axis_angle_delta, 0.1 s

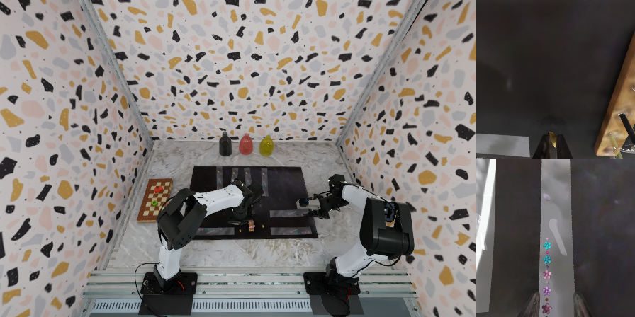R 274 -262 36, 9 52 -85, 99 0 11, 31. L 227 44 32, -3 1 -100, 9 -100 -1, 6. Camera -122 60 878, 65 -1 -76, 0 -100 1

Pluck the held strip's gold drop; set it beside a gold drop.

right position: -2.3 0.9 -0.9; rotation: 0.43 0.89 0.15 7.2; gripper: 2.0
left position: 0.4 -0.2 -1.0; rotation: -0.13 -0.49 -0.86 1.6; gripper: 0.1
